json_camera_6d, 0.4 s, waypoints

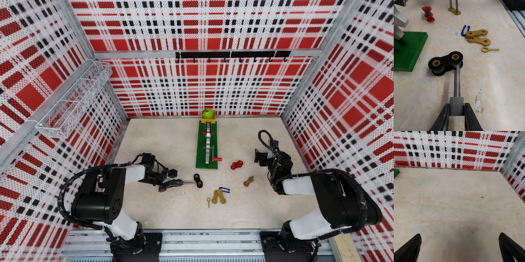R 371 105 826, 8 -50 86, 100 -1 -10, 93. L -90 258 764, 86 31 40, 0 79 -61, 17. Camera 806, -1 -64 -77
{"right": {"position": [0.371, 0.105, 0.826], "rotation": [-0.059, -0.865, -0.498, 0.995, -0.011, -0.098], "gripper": 0.093}, "left": {"position": [-0.090, 0.258, 0.764], "rotation": [0.506, -0.529, -0.682, 0.004, 0.792, -0.611], "gripper": 0.017}}

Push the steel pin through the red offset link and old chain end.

{"right": {"position": [0.371, 0.105, 0.826], "rotation": [-0.059, -0.865, -0.498, 0.995, -0.012, -0.098], "gripper": 0.093}, "left": {"position": [-0.077, 0.139, 0.866], "rotation": [0.486, -0.417, -0.768, -0.035, 0.869, -0.494], "gripper": 0.003}}
